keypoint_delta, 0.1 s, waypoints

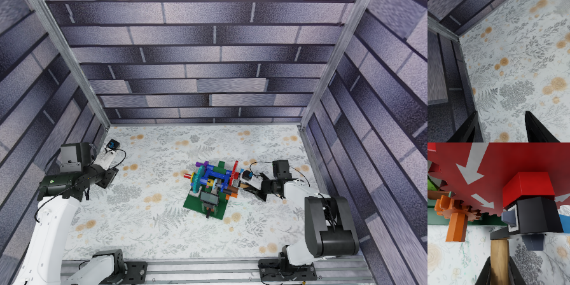R 148 827 419, -68 66 32, 32 -12 94, 18. L -377 631 394, -8 74 67, 86 39 -34, 56. Camera 903, 0 78 63, 100 0 0

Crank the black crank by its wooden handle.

R510490531516505526505507491 L500500500497499503505502500
